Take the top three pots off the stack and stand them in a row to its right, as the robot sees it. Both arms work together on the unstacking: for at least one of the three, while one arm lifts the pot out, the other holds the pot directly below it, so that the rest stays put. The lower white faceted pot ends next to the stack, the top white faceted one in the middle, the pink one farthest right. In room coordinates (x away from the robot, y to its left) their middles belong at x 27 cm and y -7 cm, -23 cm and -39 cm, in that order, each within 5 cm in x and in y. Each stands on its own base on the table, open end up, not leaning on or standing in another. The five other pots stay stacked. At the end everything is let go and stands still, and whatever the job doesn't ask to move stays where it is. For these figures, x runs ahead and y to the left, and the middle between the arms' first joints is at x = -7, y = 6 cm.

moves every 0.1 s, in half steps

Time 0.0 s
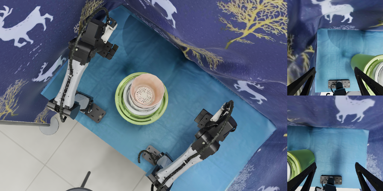C584 R567847265525589539582501443093 L457850343528590535581497442094

R487496504501498501460
R474492508503496503460
R449486516506494506460
R426478519508492509480
R398468524511490511489
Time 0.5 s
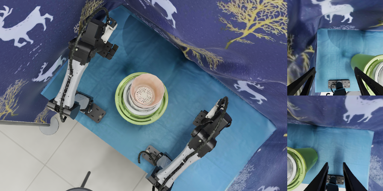C584 R559847269520589541585505448036 L457850343528590535581497442094

R381460524514490514500
R368458528517490517500
R368464525515492519500
R371472525515494519500
R377476525515498519500
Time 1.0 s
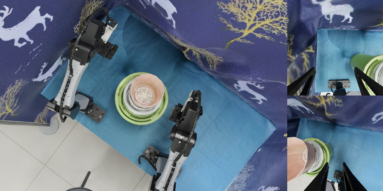C584 R531841277504586551592517464036 L457850343528590535581497442094

R395482524514502517500
R413486525514504514500
R442490523513508510500
R460494519511508509500
R483492514510510504500
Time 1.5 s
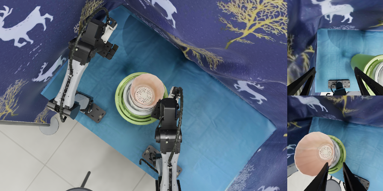C584 R514840281495584554591526468036 L457850343528590535581497442094

R496492507508508503500
R503490503507506502500
R504492501506504500500
R503492500504504499500
R503492500
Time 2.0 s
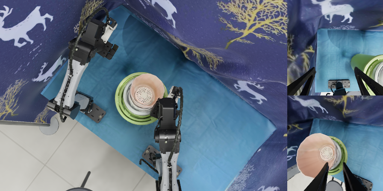C584 R513840282495583556590528466036 L457850343528590535581497442094

R503494500
R501494499
hold
hold
hold
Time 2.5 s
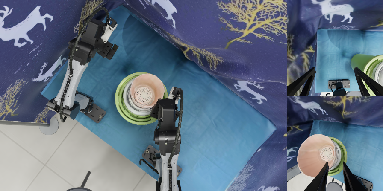C584 R514839281497582557590528466036 L457850343528590535581497442094

hold
R500508511501498501500
R500514520
R498528533501496501500
R495534541501494501500
R494538542501494501500
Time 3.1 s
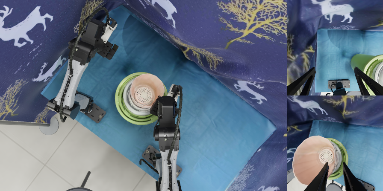C584 R514844285497582557590527466036 L457850343528590535581497442094

R494536542501494501500
R494532540501494501500
R495530535
R495520527501496501493
R497512517501496501493
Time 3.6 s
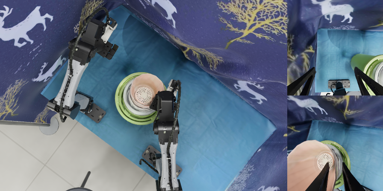C584 R513849290497581558590527467031 L457850343528590535581497442094

R497506511
R496506507
R496508504
R497508503
R497508503497496503471
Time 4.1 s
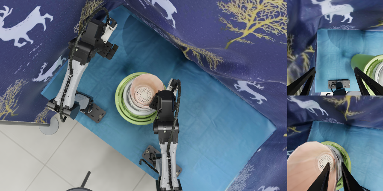C584 R513849291496581559590528468020 L457850343528590535581497442094

R497506503499496501471
R500504503499498501489
hold
R500504500
hold
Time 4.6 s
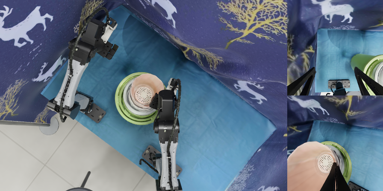C584 R513849291494581559591529469002 L457850343528590535581497442094

R503488500
R504472501
R510446504
R511420503
R513398502
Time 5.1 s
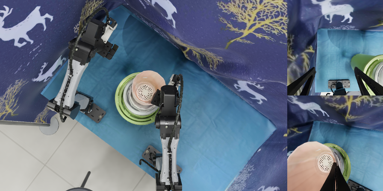C584 R514842294495582557591528468002 L457850343528590535581497442094

R511396495
R509418489
R506440483
R502472479493498501499
R499486479
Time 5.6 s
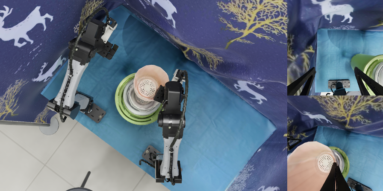C584 R516829296495581558591528469002 L457850343528590535581497442094

R499494479
R499490484
R499486490
R499484493
R499484496
